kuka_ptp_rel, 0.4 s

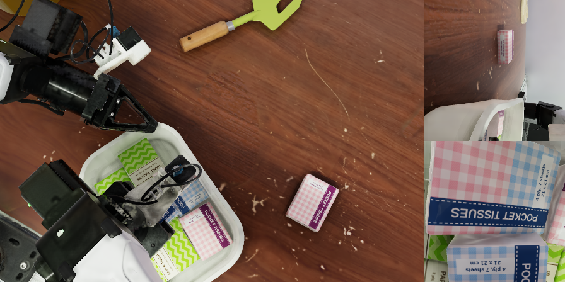R joints 75 125 99 -64 16 92, 148 90 47, 25 -9 -96, -29 -96 1, 43. L joints 2 95 36 -14 71 -13, 262 155 75, 12 -94 -32, -3 -33 94, 4. Camera 157 -6 760, 18 10 -98, 49 -87 0

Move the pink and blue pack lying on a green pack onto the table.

R: PTP_REL {A1 0.11, A2 -4.42, A3 4.29, A4 -9.30, A5 -0.19, A6 0.15}
R: GRIP(30.3)
L: GRIP(4.0)
